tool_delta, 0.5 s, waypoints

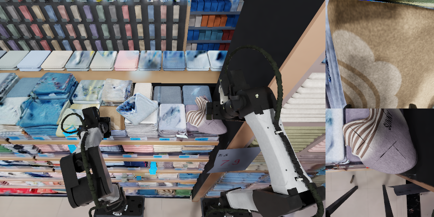R 227 521 398, 3 88 48, 100 -1 -5, 93. L -292 725 482, -3 76 65, -3 -66 75, 51. Camera 1072, 0 77 64, 100 0 0

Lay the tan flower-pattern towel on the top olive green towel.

R500500500 L500497501501500500498
